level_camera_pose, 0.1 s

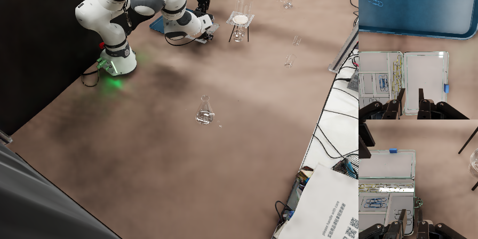R 101 875 1175, 35 76 54, 84 0 -54, 21. L 89 817 1304, 3 100 0, 55 -2 84, 24. Camera 900, -6 82 56, 100 7 0
R525719544535576554584500446021 L522704576503600500555498584024

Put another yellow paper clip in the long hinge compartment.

R525716544535576554584500445020 L530693596501600501555499584024
